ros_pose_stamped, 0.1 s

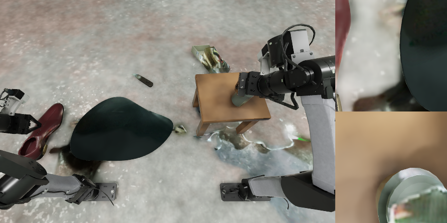R 301 -268 345, 45 2 -89, -10 -99 -7, 87. L 227 513 217, 29 -14 -95, -12 -99 11, 55. Camera -6 2 815, 43 0 -90, 0 -100 0
right_pose: {position: {x: 0.3010, y: -0.2677, z: 0.3454}, orientation: {x: -0.971, y: 0.057, z: -0.231, w: 0.023}}
right_gripper: {position: 0.0869}
left_pose: {position: {x: 0.2266, y: 0.5128, z: 0.2170}, orientation: {x: 0.985, y: -0.050, z: 0.152, w: 0.065}}
left_gripper: {position: 0.0548}

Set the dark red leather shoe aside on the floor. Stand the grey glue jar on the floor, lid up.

right_pose: {position: {x: 0.2986, y: -0.2707, z: 0.3486}, orientation: {x: -0.971, y: 0.061, z: -0.231, w: 0.014}}
right_gripper: {position: 0.0861}
left_pose: {position: {x: 0.2128, y: 0.5300, z: 0.1934}, orientation: {x: 0.980, y: -0.079, z: 0.137, w: 0.118}}
left_gripper: {position: 0.0481}
